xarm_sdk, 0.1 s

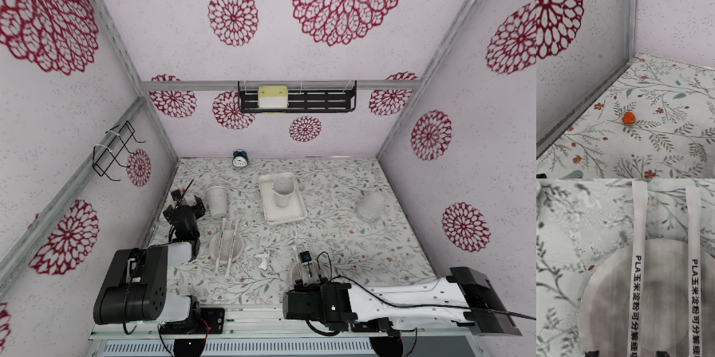R 97 -61 82, 52 10 -85, 21 -98 2, 34. L 382 397 126, 87 44 -24, 45 -89 -1, 91. Camera -54 60 800, 64 -1 -77, -1 -100 0
right.set_servo_cartesian([97.0, -61.0, 81.5, 178.7, -32.0, 12.8])
right.set_gripper_position(322)
left.set_servo_cartesian([382.3, 397.2, 126.0, -176.4, -76.2, 23.2])
left.set_gripper_position(850)

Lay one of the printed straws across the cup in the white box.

right.set_servo_cartesian([106.2, -63.4, 87.5, 179.3, -34.7, 10.3])
right.set_gripper_position(328)
left.set_servo_cartesian([382.4, 397.2, 126.1, -176.5, -76.2, 23.2])
